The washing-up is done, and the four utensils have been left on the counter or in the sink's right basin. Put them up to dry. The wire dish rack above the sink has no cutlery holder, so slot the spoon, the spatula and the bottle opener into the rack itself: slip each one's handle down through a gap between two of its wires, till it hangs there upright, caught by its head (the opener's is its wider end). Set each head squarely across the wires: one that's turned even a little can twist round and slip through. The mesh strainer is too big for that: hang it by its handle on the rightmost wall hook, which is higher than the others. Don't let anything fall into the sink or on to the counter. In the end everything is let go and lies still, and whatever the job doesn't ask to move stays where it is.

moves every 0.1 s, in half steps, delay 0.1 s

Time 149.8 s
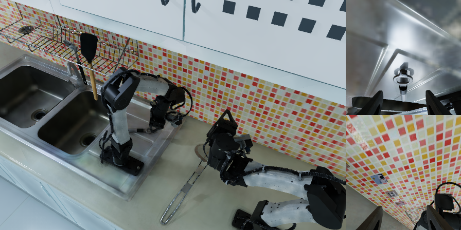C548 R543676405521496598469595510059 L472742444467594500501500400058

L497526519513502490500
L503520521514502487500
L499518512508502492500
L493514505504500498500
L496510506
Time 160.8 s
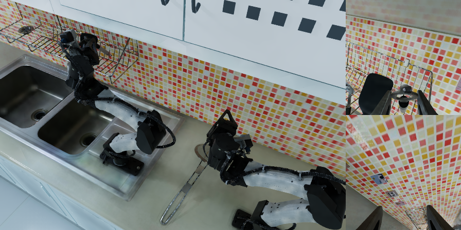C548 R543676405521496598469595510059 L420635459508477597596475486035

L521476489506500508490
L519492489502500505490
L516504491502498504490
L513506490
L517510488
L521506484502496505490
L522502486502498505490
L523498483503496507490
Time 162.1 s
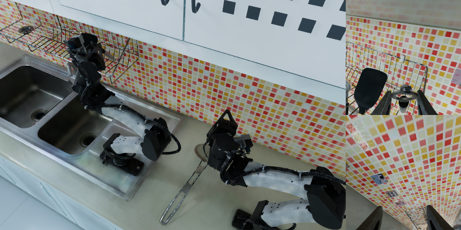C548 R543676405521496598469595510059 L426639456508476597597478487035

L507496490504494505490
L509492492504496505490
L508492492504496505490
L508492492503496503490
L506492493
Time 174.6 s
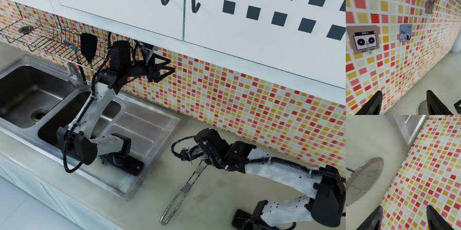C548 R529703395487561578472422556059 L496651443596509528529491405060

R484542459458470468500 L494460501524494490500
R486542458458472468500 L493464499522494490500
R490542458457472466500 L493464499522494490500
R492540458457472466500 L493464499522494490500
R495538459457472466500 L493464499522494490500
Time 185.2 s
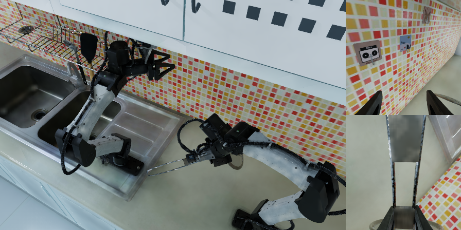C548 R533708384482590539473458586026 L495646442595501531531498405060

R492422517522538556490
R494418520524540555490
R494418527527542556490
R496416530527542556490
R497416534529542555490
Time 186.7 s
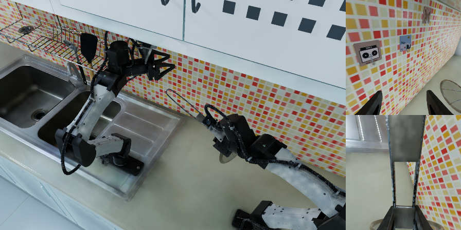C548 R538687394477559577564450558026 L495646442595501531531498405060

R515398548538546562490
R517398549540546561490
R517400549540546561490
R520406550539546559490
R520410550539546559490
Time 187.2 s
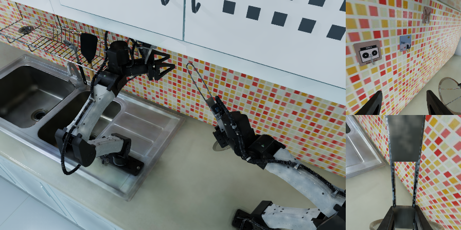C548 R541680402486545588586462533026 L495646442595501531531498405060

R524412549539546559490
R525412548541546558490
R528412544543544558490
R529416542543544558490
R531420537542542556490
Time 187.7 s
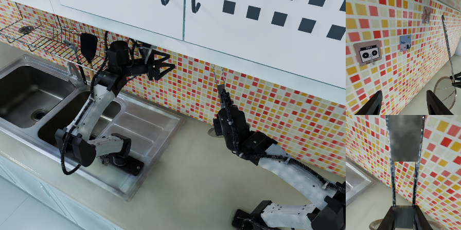C548 R544675410502532595598479505026 L495646442595501531531498405060

R532422532541540554490
R532426528541536550490
R530428524541534548490
R529432520539530544490
R527436517536526541490
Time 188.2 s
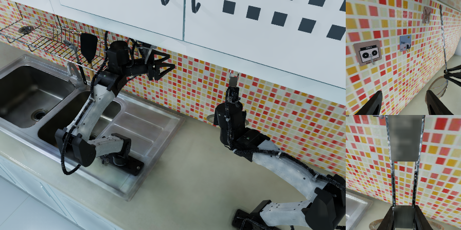C548 R548671417517521596598499483026 L495646442595501531531498405060

R526440510534524538490
R523444507532522534490
R521452508527518527490
R524460509523516523490
R524468509516514517490
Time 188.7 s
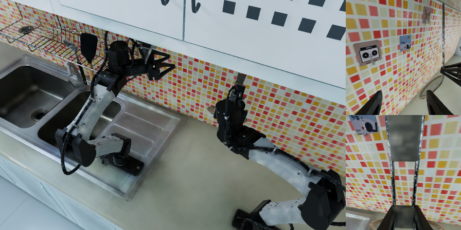C548 R551669420526516595595512472026 L495646442595501531531498405060

R520476506514510511490
R514478503510508509490
R513478499510506507490
R510478498510504507490
R509482496509504505490
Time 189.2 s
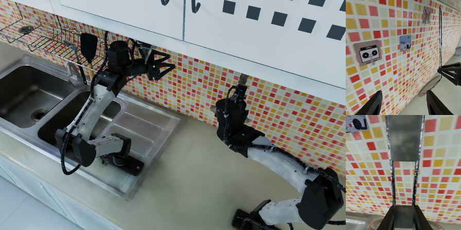C548 R554670421530516594594512468026 L495646442595501531531498405060

R509484496506504504490
R509486496506504504490
R509484496505504502490
R511488495503504503490
R509486496505504502490
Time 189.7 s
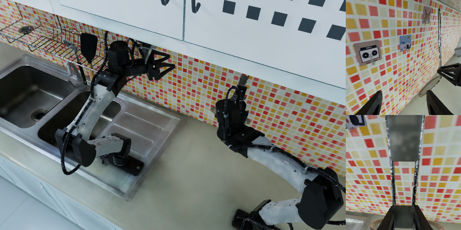C548 R554672421531517593594510467026 L495646442595501531531498405060

R509484496506504504490
R507480497506504504490
R507478497509504505490
R507478495509504505490
R507474495510504507490
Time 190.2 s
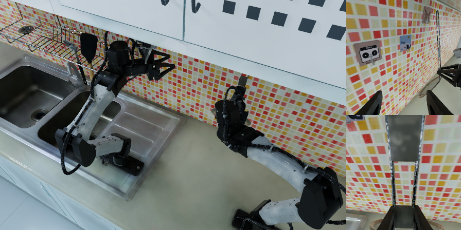C548 R554673421532519593594508467026 L495646442595501531531498405060

R507474495510504507490
R507474495510504507490
R507474495510504507490
R507474495510504507490
R507474497510502507490
R505474498510502507490
R505474496510502507490
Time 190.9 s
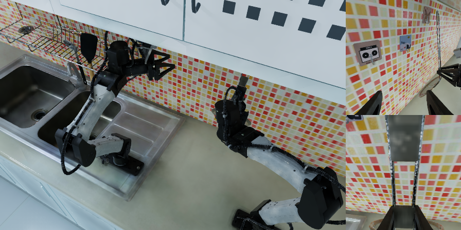C548 R555673421532519593594508466026 L495646442595501531531498405060

R513478501509504505490
R519482505508508503490
R524486509506510504490
R522490510505508502490
R517492510505508502490
R514490507505506502490
R512490508505506502490
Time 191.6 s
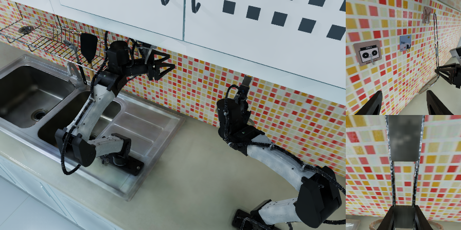C548 R558675423537520591592507461026 L495646442595501531531498405060

R512492508505506502490
R512492508505506502490
R512492508505506502490
R512492508505506502490
R510494507504504500490
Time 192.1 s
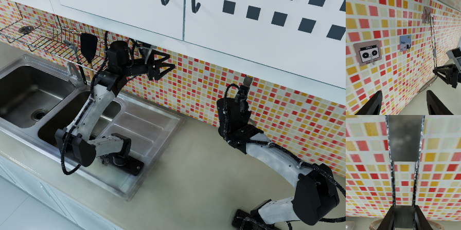C548 R560677425540521589591504458026 L495646442595501531531498405060

R510494507503504501490
R507496506
R507494506503504501490
R506494504
R503492503
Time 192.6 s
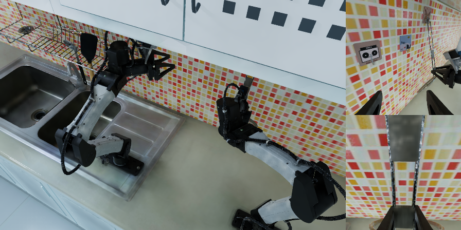C548 R562679426542522588590502456026 L495646442595501531531498405060

R503488501
R503486501
R503486501
R503486501
R503486501
R502486499
R502486499
R502486499
R502486499
R502486499
R502486499
R502486499
R502492499503500501490
R503498497
R504504494
R504510494499500498490
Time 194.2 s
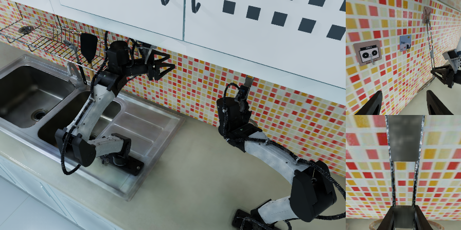C548 R562680426543522588590502456026 L495646442595501531531498405060

R506510493
R505506491499500498490
R507506490
R507504490499500498490
R506502493
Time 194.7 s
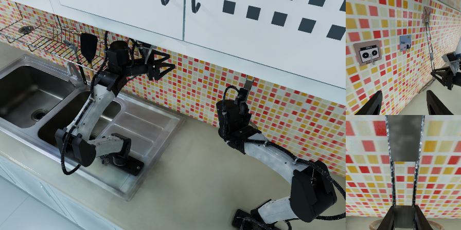C548 R563683426543523587590500456026 L495646442595501531531498405060

R504502494
R502502495
R502502495
R504502494
R502502495
R504502494
R504502494
R502502495
R502502495
R502502495
R502502495
R502502495
R501504497
R499504503
R497504503500500500527
R497504503500500500527
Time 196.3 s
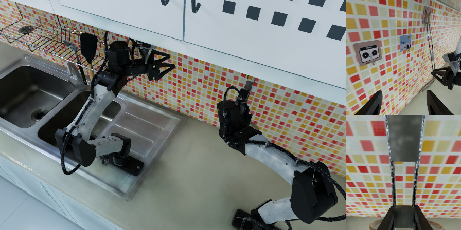C548 R563683425543523587590500456027 L495646442595501531531498405060

R497504503500500500522
R497506503
R497508503
R497508503
R497508503
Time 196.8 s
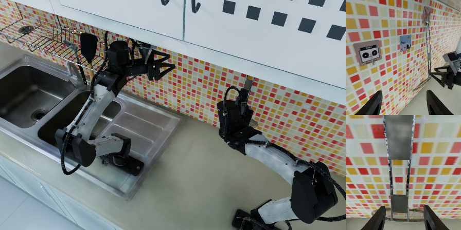C548 R563682425544522587589501455051 L495646442595501531531498405060

R497508503
R497510503
R496508502
R497508503
R497508503
R496508502
R496508502
R497508503
R497510503
R497508503
R497508503
R497508503
R488500481
R476490460
R474484446
R475478439
R487472445
R498476461
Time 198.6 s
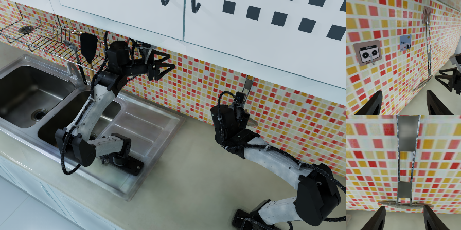C548 R558681419542522588590500457051 L495646442595501531531498405060

R501480467
R500482470
R495478469
R495476469
R501480471
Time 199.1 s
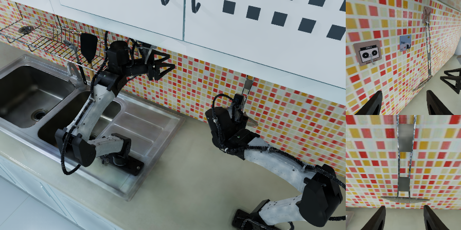C548 R556679415543522587590501456051 L495646442595501531531498405060

R502482475
R502482475
R500480474
R500480476
R503482481
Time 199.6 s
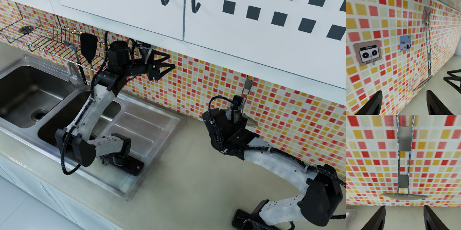C548 R555678412543523587590501456051 L495646442595501531531498405060

R507486486
R506486489
R504486489
R504486489
R504486489
R504486489
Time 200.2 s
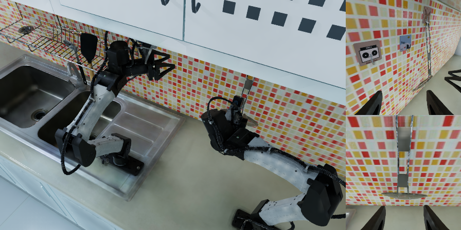C548 R555677411544523587589501455051 L495646442595501531531498405060

R504488489
R503492492
R503496497
hold
hold
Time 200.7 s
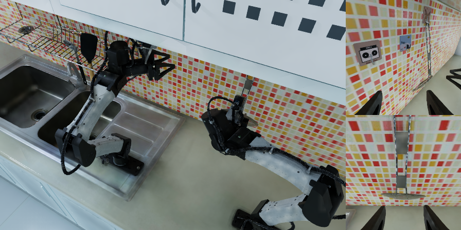C548 R555676410544522587589501455051 L495646442595501531531498405060

hold
hold
hold
hold
hold
hold
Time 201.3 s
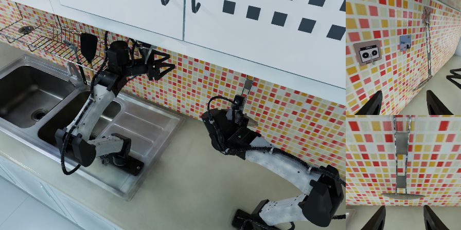C548 R555676410544523587589500455051 L495646442595501531531498405060

hold
hold
hold
hold
hold
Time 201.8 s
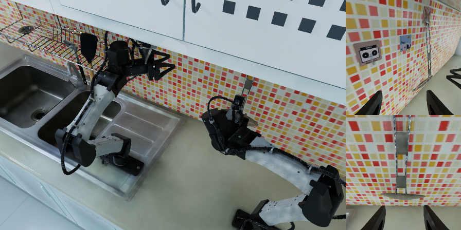C548 R555676410544523587589500455051 L495646442595501531531498405060

done
